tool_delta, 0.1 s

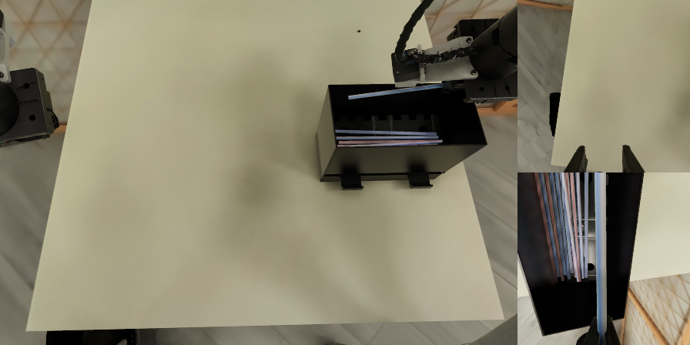R 282 428 314, -1 97 25, -6 -25 97, 5. L -254 382 219, -5 93 36, 98 -2 20, 30. Camera 654, 2 92 38, 100 -2 0

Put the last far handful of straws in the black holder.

R496493509506499502498 L500498484502504499501
